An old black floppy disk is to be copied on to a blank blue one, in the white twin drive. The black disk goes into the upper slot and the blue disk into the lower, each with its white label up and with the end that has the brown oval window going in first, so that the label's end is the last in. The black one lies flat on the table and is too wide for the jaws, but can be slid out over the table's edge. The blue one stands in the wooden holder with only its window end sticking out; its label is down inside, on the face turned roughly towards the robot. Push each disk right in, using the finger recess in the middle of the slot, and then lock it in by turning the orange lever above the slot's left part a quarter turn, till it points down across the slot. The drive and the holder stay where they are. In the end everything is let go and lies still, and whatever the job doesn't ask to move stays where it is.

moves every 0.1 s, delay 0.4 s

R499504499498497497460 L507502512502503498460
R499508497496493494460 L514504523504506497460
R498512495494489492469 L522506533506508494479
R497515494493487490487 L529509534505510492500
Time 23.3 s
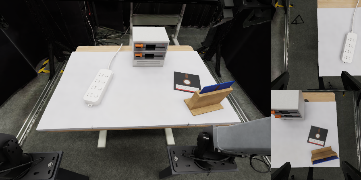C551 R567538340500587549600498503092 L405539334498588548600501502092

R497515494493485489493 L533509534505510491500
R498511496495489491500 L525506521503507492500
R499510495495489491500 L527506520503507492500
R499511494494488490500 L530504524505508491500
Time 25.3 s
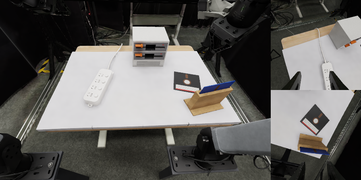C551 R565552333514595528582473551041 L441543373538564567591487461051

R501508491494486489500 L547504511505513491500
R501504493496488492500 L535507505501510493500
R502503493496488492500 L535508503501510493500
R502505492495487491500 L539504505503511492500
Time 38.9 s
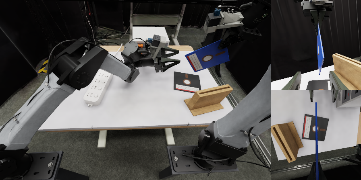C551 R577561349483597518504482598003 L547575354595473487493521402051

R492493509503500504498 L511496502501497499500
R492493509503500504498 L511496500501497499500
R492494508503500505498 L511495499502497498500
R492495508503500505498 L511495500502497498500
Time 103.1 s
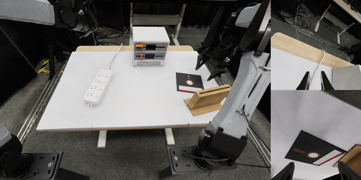C551 R584605360473595487541499409079 L452567400504550586587455522021

R463507485498529487500
R464507483499530488500
R465507482500530489500
R470514484501529491500
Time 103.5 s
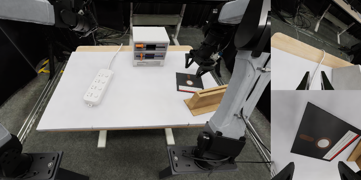C551 R570604360484598490527495404079 L452567400504550586587455522021

R475520486501526492500
R486521486499521494500
R494523489497515496500
R500523494497510497500
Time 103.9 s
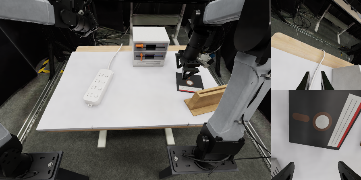C551 R557603358493600498504499400079 L452567400504550586587455522021

R500523496496506498500
R499523492495504498500
R499526491494503498500
R499529490493502498500
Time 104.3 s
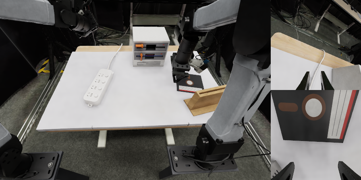C551 R551606357498600503487503401079 L452567400504550586587455522021

R499531488492502498500
R499531487492502498500
R499531487492502499500
R500531487492502499500
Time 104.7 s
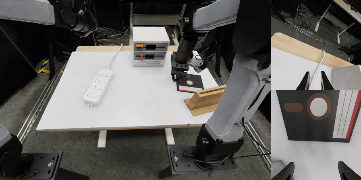C551 R551607360498600507484506401079 L452567400504550586587455522021

R500529486492502499500
R500527485492502499500
R500524485492501499500
R500523486492501499500
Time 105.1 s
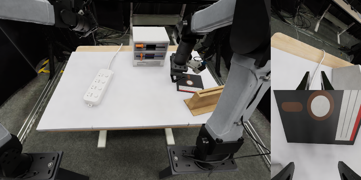C551 R551609360499600506484506401079 L452567400504550586587455522021

R500523486492502499500
R500523486492502499500
R500523486492502499500
R500523486493502499500
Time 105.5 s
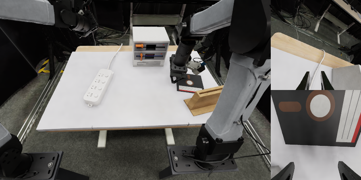C551 R551611360499600506484506401079 L452567400504550586587455522021

R500522486493502499500
R500522486492502499500
R500522486492502499500
R500522487493502499500
R500522487493502499500
R500522486493502499500
R500522486493502499500
R500522486492502499500
R500521487493501499500
R500521487493501499500
R500521487493502499500
R500521487493502499500
R500521487493502499500
R500521487493502499500
R500521487493502499500
R500521487493502499500
R500521487493502499500
R500521487493502499500
R500518488494501499500
R499511493496500499500
R499504498
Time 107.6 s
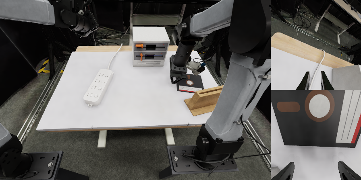C551 R551611360499600505484505401079 L452567400504550586587455522021

R499502499
hold
hold
hold
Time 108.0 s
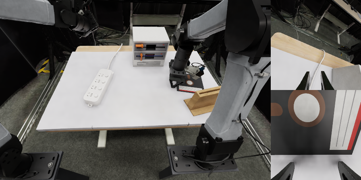C551 R551616357499600500483500401079 L452567400504550586587455522021

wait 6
R502501500
R505501500
R508502500
R511502500
R513503500499498500500
R516503500499497500500
R520503500500495500500
R523503500500494499500
R523503499499492498500
R525503499499491497500
R525503498499491497500
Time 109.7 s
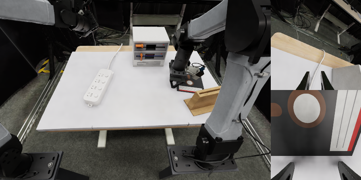C551 R552616357498600500484499401079 L452567400504550586587455522021

R525503498499491497500
R524503499499491497500
R524503499500490497500
R524503499500490498500
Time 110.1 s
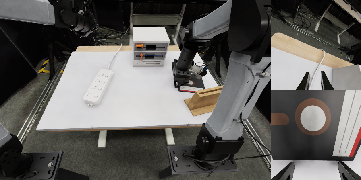C551 R556616357497600500489499401079 L452567400504550586587455522021

R525503499500490497500
R526503498499491497500
R525503498499490497500
R524503498499490497500
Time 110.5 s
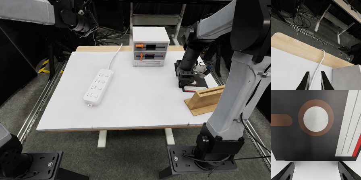C551 R560616357497600500497500400079 L452567400504550586587455522021

R524503498499490497500
R524503499499491498500
R524502500499491498500
R524502500500491498500
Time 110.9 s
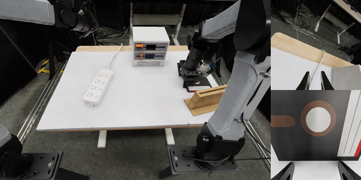C551 R564616357497600500504500400079 L452567400504550586587455522021

R523502501500490498500
R524502502500490498500
R524502502500491498500
R524502502500491498500
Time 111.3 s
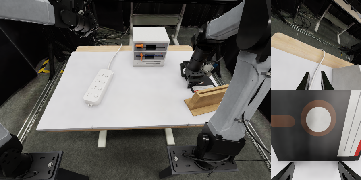C551 R569616356498600499511499401079 L452567400504550586587455522021

R524502502500491498500
R524502503500491498500
R524502503500490498500
R524502503501490498500
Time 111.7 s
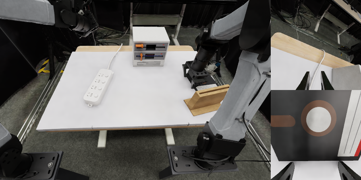C551 R573616356498600499519499402079 L452567400504550586587455522021

R524502503501490498500
R520502502500493498500
R519502502500493498500
R519502502500494499500
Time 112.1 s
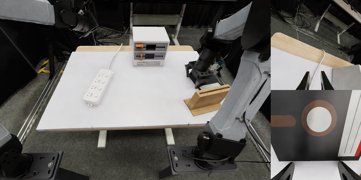C551 R577616356498600499526499403079 L452567400504550586587455522021

R520501503500494499500
R520501502500494499500
R519501502501494499500
R518501502501494499500
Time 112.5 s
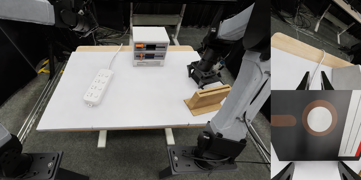C551 R580616356499600499532499405079 L452567400504550586587455522021

R516501502501495499500
R513501503500497499500
R511501503
R511501503
